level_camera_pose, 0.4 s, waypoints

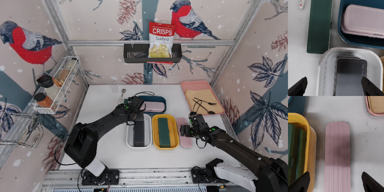R 288 789 376, -8 86 51, 100 10 0, 90. L -69 752 454, -1 89 46, 100 -3 6, 91. Camera 882, 0 77 64, 100 -1 0
R572697344492586551600510500090 L483688364499589546600497506091

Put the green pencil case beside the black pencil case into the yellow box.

R572697344491586551599510500091 L468694394514597522599486501091
